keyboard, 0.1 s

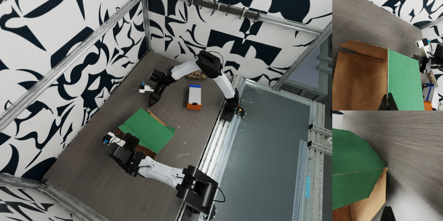R -99 897 557, -51 57 -64, -2 74 67, 0. L -181 771 305, -18 51 84, 47 -71 53, 3. Camera 944, 0 87 50, 100 0 0

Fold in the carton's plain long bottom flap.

R> a11 f5 w7 i1 q1 L> x3
